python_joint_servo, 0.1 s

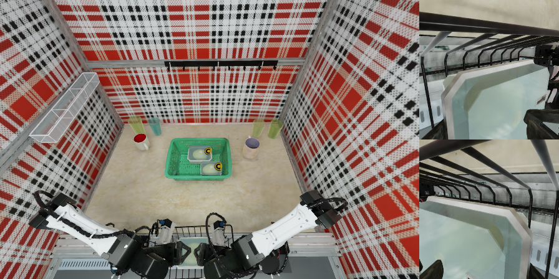R joints 115 62 35 -32 26 112, -40 -43 88, 20 60 -78, 0 -79 -61, 73. L joints -114 60 35 -33 -25 -110, -37 43 99, 20 -61 -76, 0 -78 63, 74. Camera -123 -72 866, 65 1 -76, 0 -100 -1
right.servo_j([2.002, 1.087, 0.604, -0.552, 0.451, 1.949])
right.gripper.move(0.073)
left.servo_j([-1.981, 1.043, 0.617, -0.578, -0.443, -1.926])
left.gripper.move(0.074)

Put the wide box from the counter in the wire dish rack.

right.servo_j([1.995, 1.097, 0.607, -0.440, 0.507, 1.964])
right.gripper.move(0.072)
left.servo_j([-1.988, 1.067, 0.590, -0.453, -0.477, -1.945])
left.gripper.move(0.072)
